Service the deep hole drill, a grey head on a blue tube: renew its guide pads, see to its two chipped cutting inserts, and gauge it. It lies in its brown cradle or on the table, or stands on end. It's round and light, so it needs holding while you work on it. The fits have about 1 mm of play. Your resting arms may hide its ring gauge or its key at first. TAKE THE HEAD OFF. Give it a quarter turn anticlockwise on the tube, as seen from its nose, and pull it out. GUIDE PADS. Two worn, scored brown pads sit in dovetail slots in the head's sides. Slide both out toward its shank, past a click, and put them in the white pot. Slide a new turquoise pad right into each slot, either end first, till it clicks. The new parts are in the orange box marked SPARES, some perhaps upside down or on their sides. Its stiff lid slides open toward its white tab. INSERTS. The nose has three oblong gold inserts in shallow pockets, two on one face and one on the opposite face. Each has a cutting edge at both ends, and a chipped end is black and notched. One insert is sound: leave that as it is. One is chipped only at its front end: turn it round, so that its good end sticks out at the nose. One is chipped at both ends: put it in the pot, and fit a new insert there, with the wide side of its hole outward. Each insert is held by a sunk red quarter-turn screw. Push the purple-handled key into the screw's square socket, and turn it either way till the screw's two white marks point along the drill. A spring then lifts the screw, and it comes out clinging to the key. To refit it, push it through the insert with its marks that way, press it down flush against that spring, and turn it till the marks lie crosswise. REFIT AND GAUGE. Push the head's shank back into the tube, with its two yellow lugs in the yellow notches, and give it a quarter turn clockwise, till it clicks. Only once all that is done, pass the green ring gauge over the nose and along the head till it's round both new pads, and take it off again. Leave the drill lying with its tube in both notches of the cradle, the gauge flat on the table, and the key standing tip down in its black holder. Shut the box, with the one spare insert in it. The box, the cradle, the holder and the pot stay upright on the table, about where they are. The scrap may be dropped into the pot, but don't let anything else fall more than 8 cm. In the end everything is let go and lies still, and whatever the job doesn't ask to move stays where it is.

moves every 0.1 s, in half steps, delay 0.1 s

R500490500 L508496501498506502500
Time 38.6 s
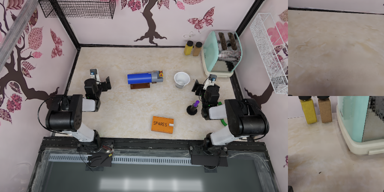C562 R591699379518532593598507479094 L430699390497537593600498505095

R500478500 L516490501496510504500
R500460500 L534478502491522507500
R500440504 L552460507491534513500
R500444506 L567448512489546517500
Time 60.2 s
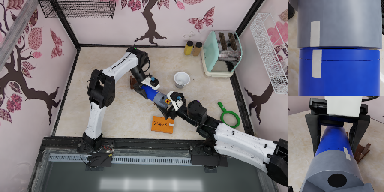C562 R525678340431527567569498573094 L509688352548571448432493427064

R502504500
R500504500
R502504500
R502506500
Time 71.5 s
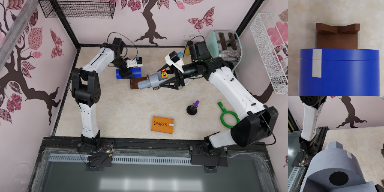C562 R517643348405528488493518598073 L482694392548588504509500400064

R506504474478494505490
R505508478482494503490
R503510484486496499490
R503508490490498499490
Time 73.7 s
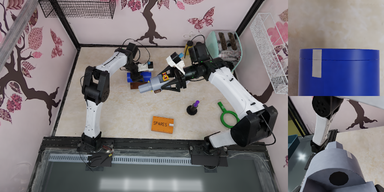C562 R517643344405524482489529595073 L498705392549587501506497400064

L498530504
L498530502
L498526502
L498524502
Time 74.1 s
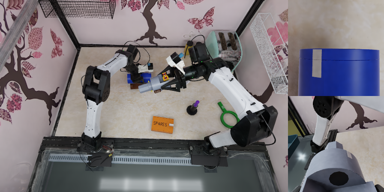C562 R517643344405524482489529595073 L497708392548587501507497400064

L498520502
L500518502
L496512506
L491508507
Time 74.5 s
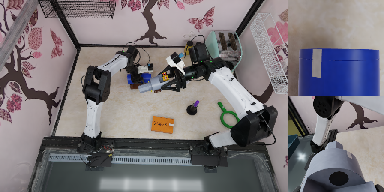C562 R517643344405524482489529595073 L498709392549587502507498400064

L487504509502498502490
L487502509
L491502507
L491502507
L491502507
L491502507
L491502507
L491502507
L491502507
L493502508
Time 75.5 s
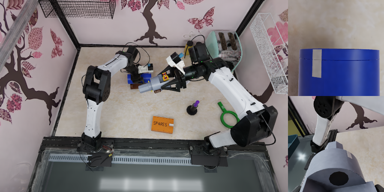C562 R517643344405524482489529595073 L497710393549587502507498400064

L496502506
L496500506
L498500506
L498500506
L498502506
L498502506
L498500506
L498500506
L498500504
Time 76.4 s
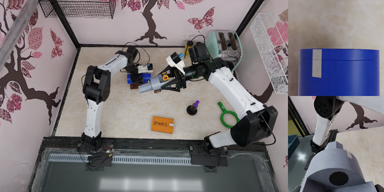C562 R517643344405524482489529595073 L497710393548588502507498400064

hold
hold
hold
L500500502500498500527
L500500502500498500527
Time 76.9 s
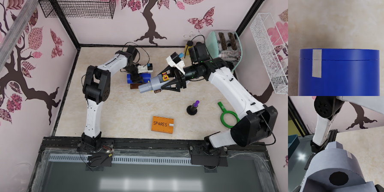C562 R517643344405524482489529595073 L497710393548588502507498400065

L500500502500498500524
L505504486
L509504479492502499500
L507504480492502499500
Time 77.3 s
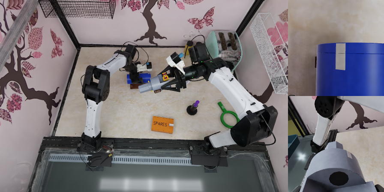C562 R517643344405524482489529595073 L495709396548587506509502400090

L503492482494500500500
L501478484496500500500
L497462486
L495448488
L489424491
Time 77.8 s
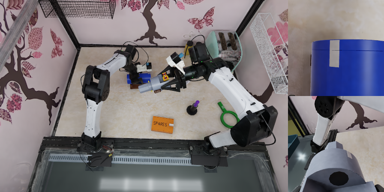C562 R517643344405524482489529595073 L495709395547588504509500400090

L483408489
L471406478511504493500
L458410469515506491500
L445422454525510486500
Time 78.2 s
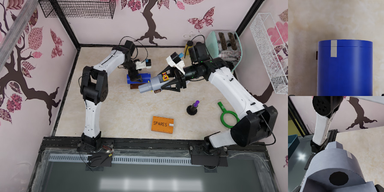C562 R517643344405524482489529595073 L493700394548588505508502400090

L445434450533516480500
L451442449542520477500
L463438459550522473500
L472434464554524471500
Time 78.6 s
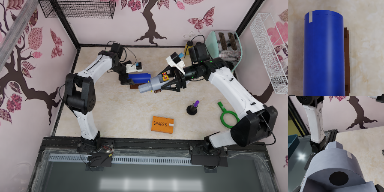C562 R517643344405524482489529595073 L482693385553584514505513401090

L478432464556524470500
L482432463556524470500
L485434461556524470500
L489434459556524472500
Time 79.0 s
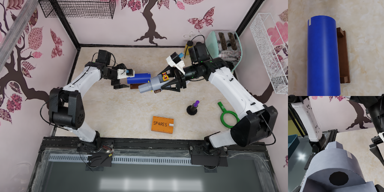C562 R517643344405524482489529595073 L476686377564572527500535406090

L493432457558526472500
L497432456558526472500
L499434452556526472500
L505436450556526472500
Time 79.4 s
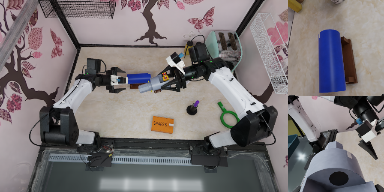C562 R517643344405524482489529595073 L472679370574556537498557418090

L507436448554526473500
L512436447556526474500
L514434445556524474500
L518436443556524474500
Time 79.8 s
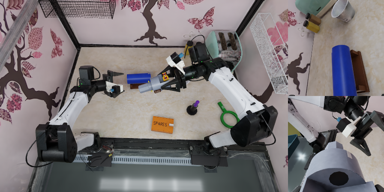C562 R517643344405524482489529595073 L472672363583537541499576434090

L520436443554524473500
L522434445552524473500
L524434443552522473500
L528434442552522473500
